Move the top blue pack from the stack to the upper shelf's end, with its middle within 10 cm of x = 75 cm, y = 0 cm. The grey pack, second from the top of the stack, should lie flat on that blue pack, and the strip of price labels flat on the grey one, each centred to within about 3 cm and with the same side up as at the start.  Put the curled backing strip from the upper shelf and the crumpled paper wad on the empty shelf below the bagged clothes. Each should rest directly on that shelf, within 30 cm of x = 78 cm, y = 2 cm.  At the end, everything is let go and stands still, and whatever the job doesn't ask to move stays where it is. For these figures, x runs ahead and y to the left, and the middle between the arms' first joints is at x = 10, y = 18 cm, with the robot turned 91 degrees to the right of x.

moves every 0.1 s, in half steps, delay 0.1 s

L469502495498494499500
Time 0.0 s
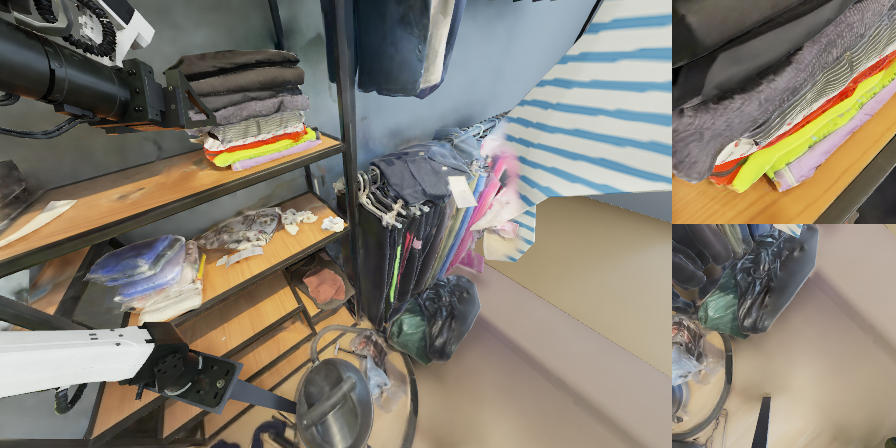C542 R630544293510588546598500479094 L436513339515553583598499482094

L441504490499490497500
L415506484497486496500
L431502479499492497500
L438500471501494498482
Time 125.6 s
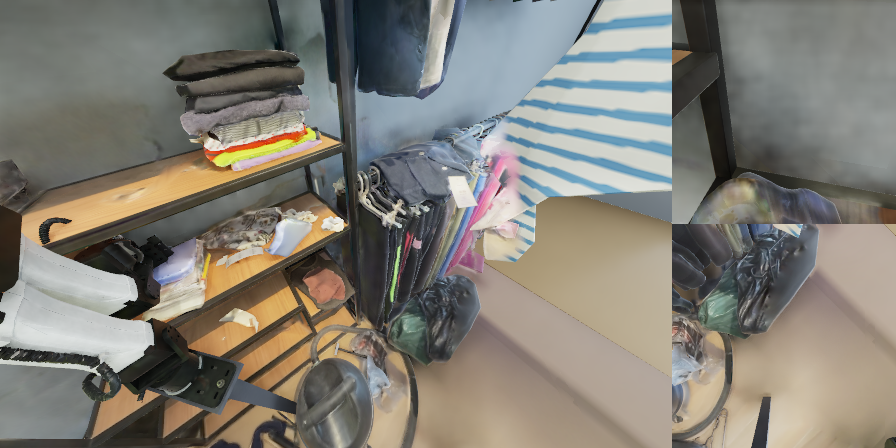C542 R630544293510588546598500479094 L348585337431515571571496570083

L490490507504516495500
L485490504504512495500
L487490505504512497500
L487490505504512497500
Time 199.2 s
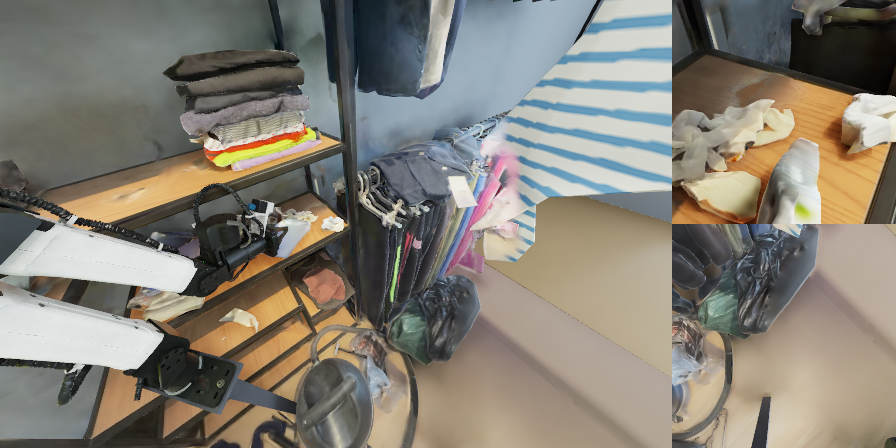C542 R630544293510588546598500479094 L450592355543530585588504453020

L476446480541498530500
L472446489537490535500
L465458490531482539500
L457478493522476543500
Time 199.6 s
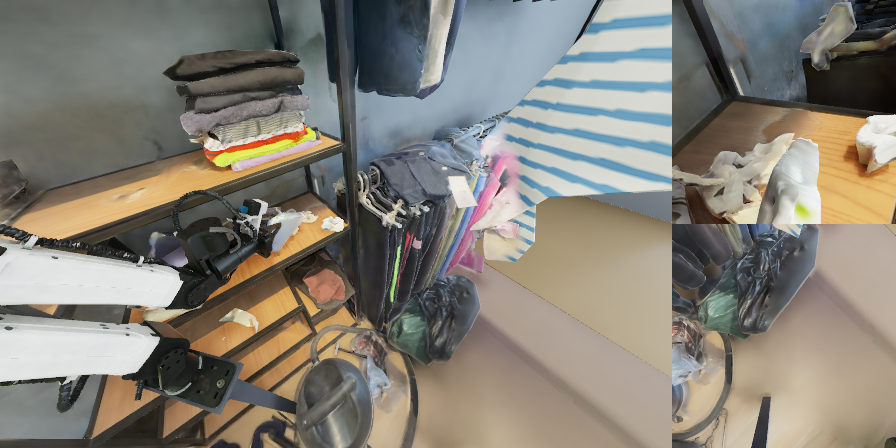C542 R630544293510588546598500479094 L448582352541517590587523456020

L447498495512470545500
L441512499507466547500
L439516498504466548500
L440516501504466548500
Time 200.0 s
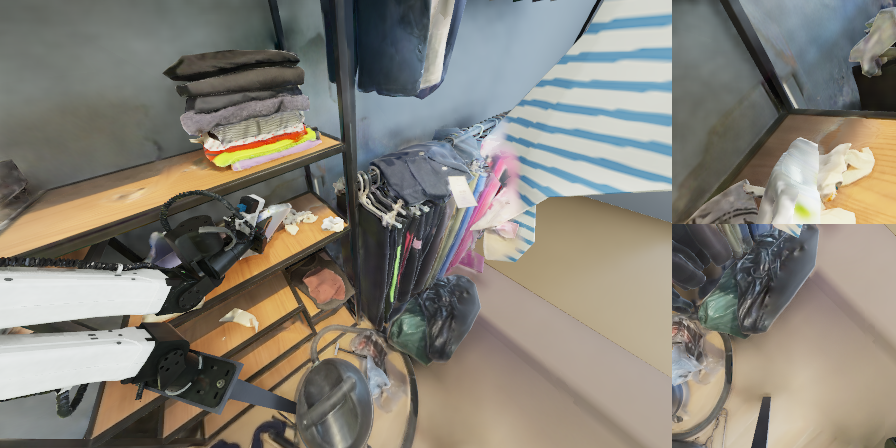C542 R630544293510588546598500479094 L443577352529512595586540468020

L440512501505466546500
L437510502505466546500
L437510502505466546500
L433508502503466546500
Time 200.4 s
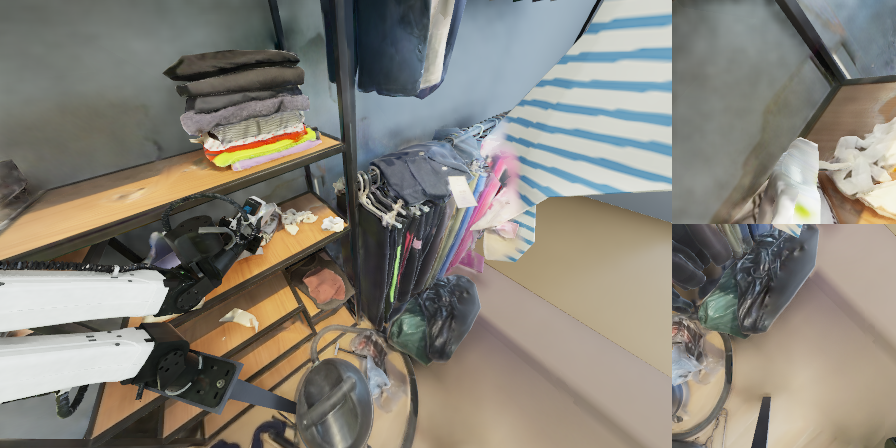C542 R630544293510588546598500479094 L435576353511512599579560484020

L429506505504464544500
L427502506503462541500
L420502507504460539500
L417498508506460540500
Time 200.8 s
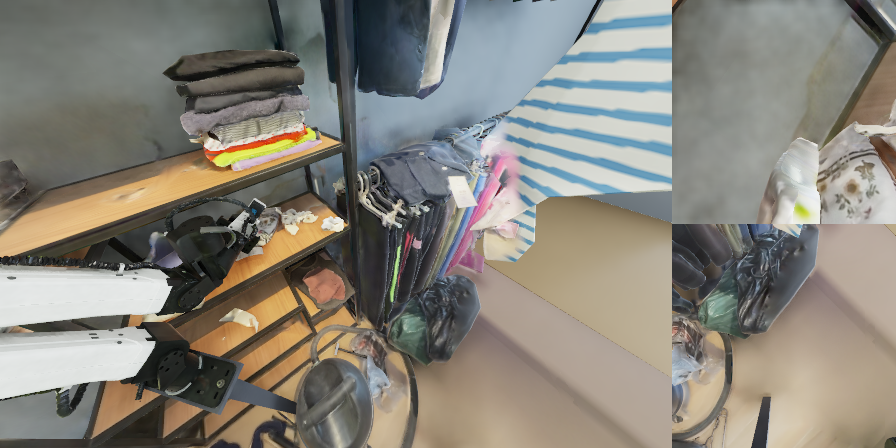C542 R630544293510588546598500479094 L429577354497511599568573494020

L416496509506460538500
L421496508506462538500
L429494506508466535500
L442492502509472528500
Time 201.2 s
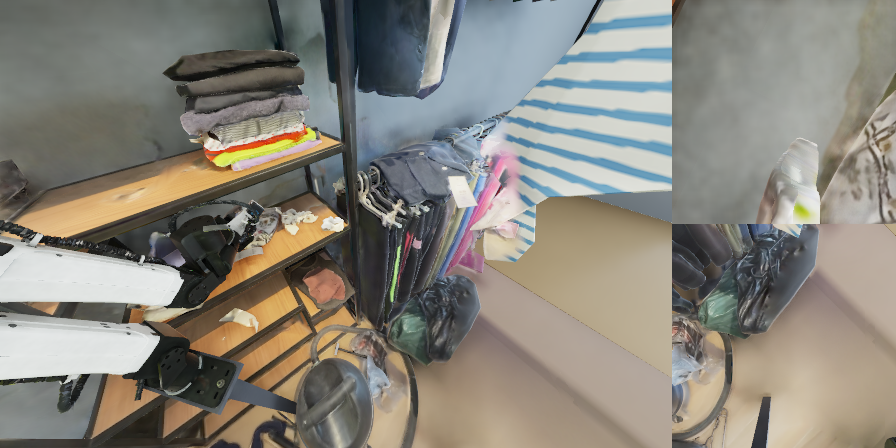C542 R630544293510588546598500479094 L418578357476507597551586506020

L450490499507478523500
L456488495507484519500
L459490494506486516500
L463500494501488516500
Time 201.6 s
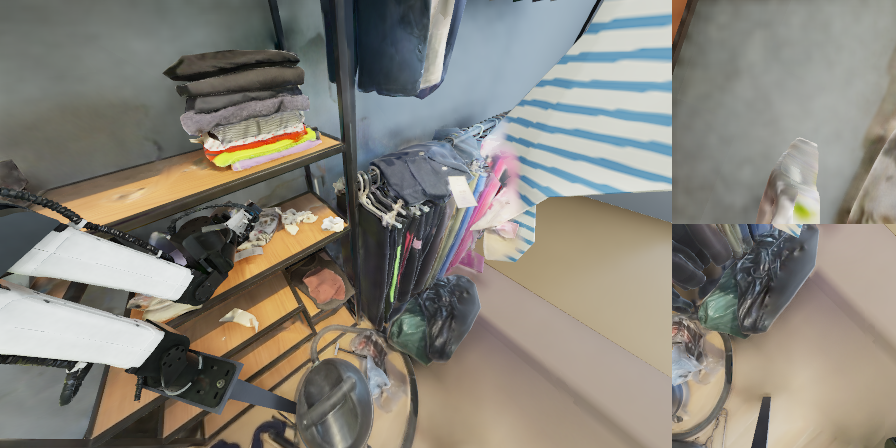C542 R630544293510588546598500479094 L412576359467501595541590513020

L469504495498490514500
L471506495498490514500
L471506495496492514500
L478508496497494512500
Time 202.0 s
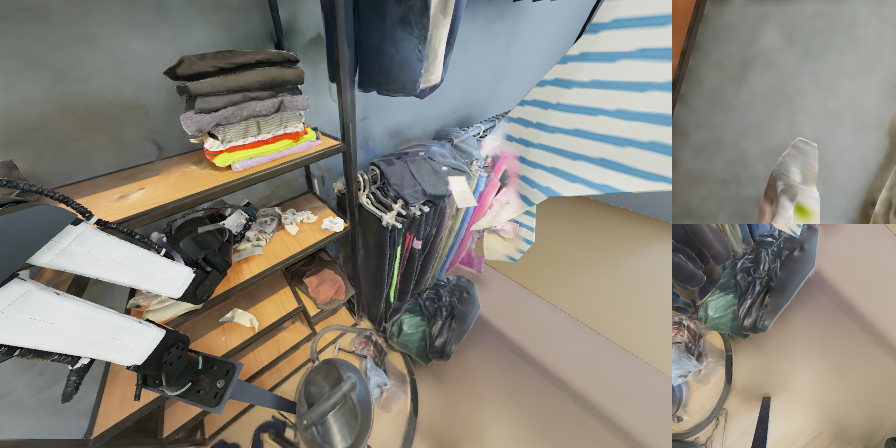C542 R630544293510588546598500479094 L408576359463498593535592516020

L483506494497496507500
L492508494497498505500
L493510492
L493510492
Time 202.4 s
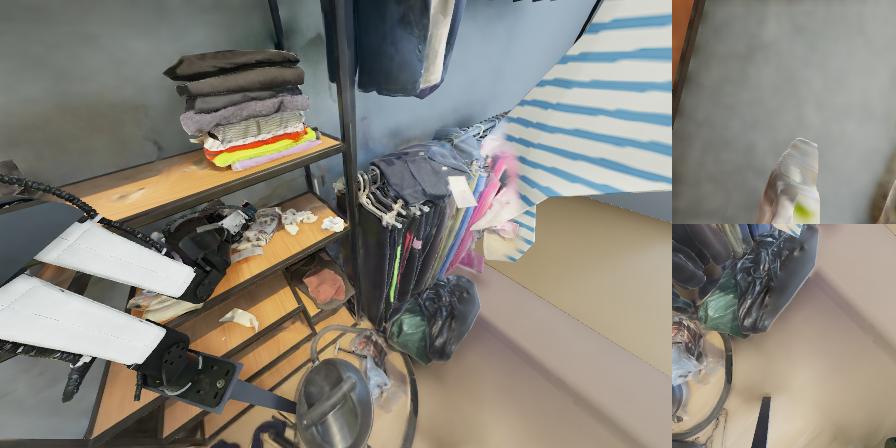C542 R630544293510588546598500479094 L406575359461497592533593516020

L492512494
L495512496
L497508496
hold
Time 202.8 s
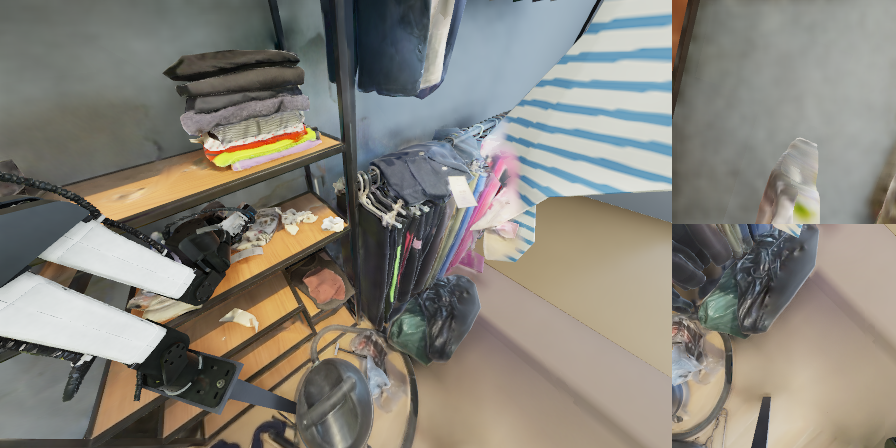C542 R630544293510588546598500479094 L405576358460498592531594515020

hold
hold
L471498506498494510500
L440498510493490519500
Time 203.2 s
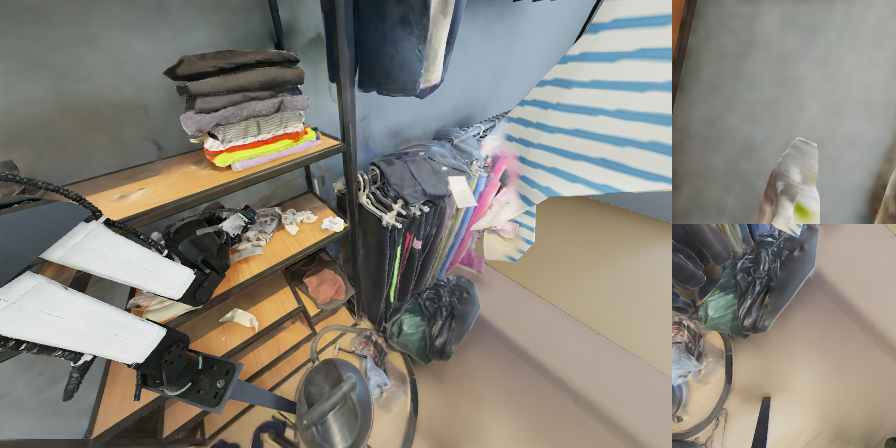C542 R630544293510588546598500479094 L404577358460498592530594515020

L442498511493490519500
L445496514492490516500
L445494519493492515500
L450492518497492512500
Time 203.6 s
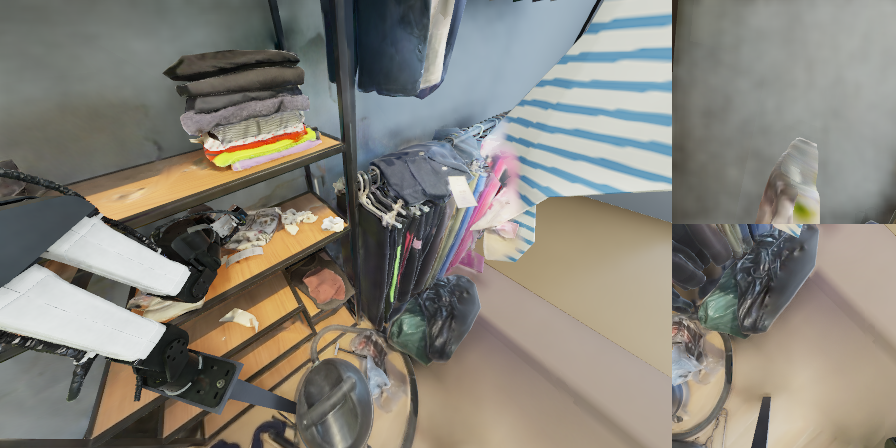C542 R630544293510588546598500479094 L393577358452498588521597513020

L442488519498484508500
L440482520503480504500
L450476518505482503500
L445476505509476500500
